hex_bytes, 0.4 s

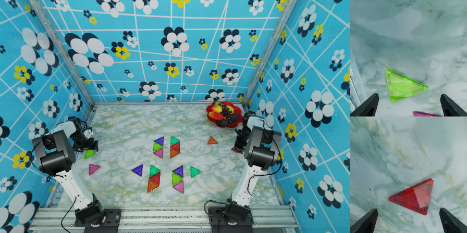R 383 867 488, -1 100 0, -39 0 -92, 84. L -512 867 452, 0 100 -1, 100 0 7, 84. Camera 898, 0 77 64, 100 0 0

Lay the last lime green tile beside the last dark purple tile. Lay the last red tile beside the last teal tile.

7FC7FB80280080080014380D7F87F58027F8805156
